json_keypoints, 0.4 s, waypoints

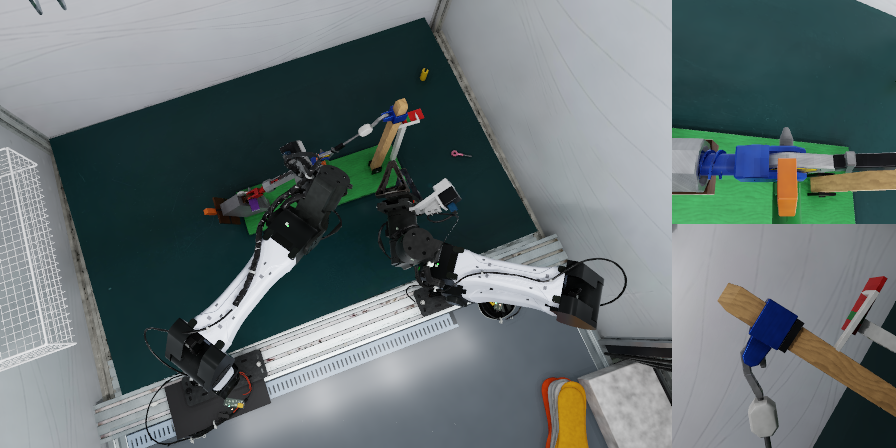R 265 -216 280, 96 -29 4, -11 -47 -87, 58. L 334 -74 237, 71 -33 -63, -2 -89 45, 5. Camera 9 12 1093, 23 -8 -97, -34 -94 0
{"right": {"points": [150.5, -180.5, 275.0, 269.5, -197.2, 313.7, 260.9, -234.0, 245.5]}, "left": {"points": [248.9, -34.5, 311.8, 333.4, -84.8, 242.0, 333.9, -62.8, 231.0]}}

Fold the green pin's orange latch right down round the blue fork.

{"right": {"points": [150.5, -180.7, 275.0, 269.5, -197.0, 313.8, 260.9, -234.2, 245.2]}, "left": {"points": [263.4, -35.9, 309.7, 348.0, -85.8, 239.7, 348.3, -64.0, 228.8]}}
